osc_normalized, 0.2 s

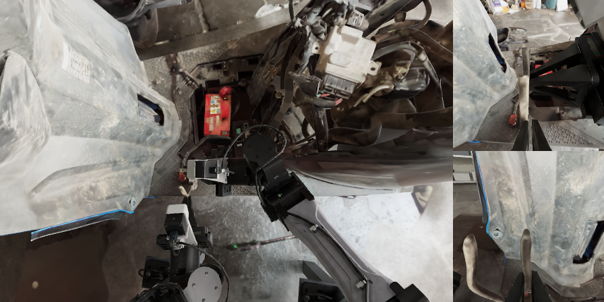R 278 193 197, -7 97 -23, 99 9 8, 9. L 208 185 203, 91 17 -38, 17 -98 -1, 5. Camera 236 71 785, 16 8 -98, 12 -99 -6

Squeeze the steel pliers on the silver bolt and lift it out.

[-0.005, 0.000, 0.058, 0.000, 0.000, 0.000, 1.00, -0.019, -0.003, 0.020, -0.005, -0.010, 0.008, 0.87]
